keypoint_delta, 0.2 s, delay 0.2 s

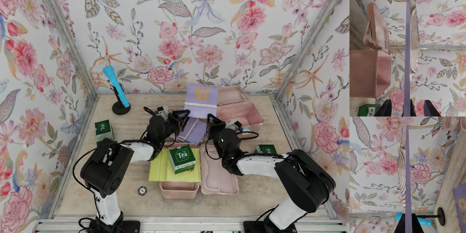R 156 666 540, -21 2 98, 2 100 -1, 5. L 56 667 552, 73 1 68, 1 -100 1, 34. Camera 886, 0 78 63, 100 0 0

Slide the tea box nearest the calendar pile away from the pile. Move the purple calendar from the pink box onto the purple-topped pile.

R500500500500505500500496500 L502497504499507500499498499
